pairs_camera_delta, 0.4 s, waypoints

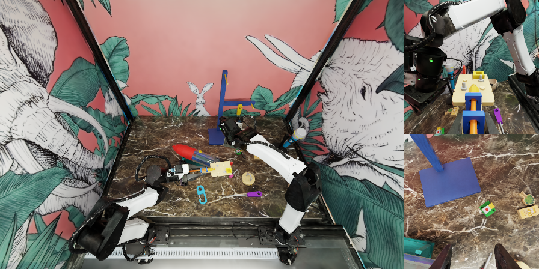R 168 35 855, 14 3 99, 97 20 -15, 46. L 3 150 675, 98 -15 -10, 10 92 -37, 20. Camera 886, 0 -62 -78

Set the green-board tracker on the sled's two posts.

R: position x=+19 y=+25 z=+68 rotation rx=-3.8 ry=+19.2 rz=+25.3 grip=+1 | L: position x=+0 y=+0 z=+0 rotation rx=-0.1 ry=+0.0 rz=+0.1 grip=-20
